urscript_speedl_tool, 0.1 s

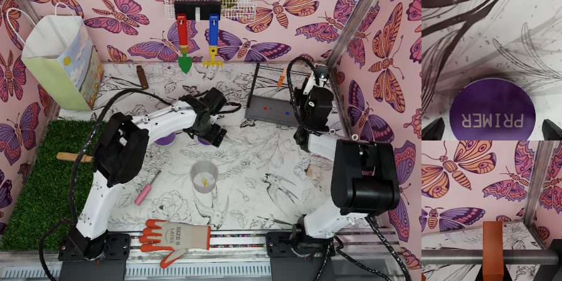R 330 650 575, 20 14 97, 98 -1 -20, 10. L -2 824 464, 13 97 21, 87 -1 -48, 92. Camera 849, 1 88 48, 100 -2 0

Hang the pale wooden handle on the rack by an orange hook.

speedl(in_tool([0.000, -0.036, -0.016, 0.08, 0.04, -0.02]), a=5) # right
rq_move(255) # right
speedl(in_tool([-0.010, -0.002, -0.054, -0.04, -0.09, 0.00]), a=5) # left
rq_move(1) # left
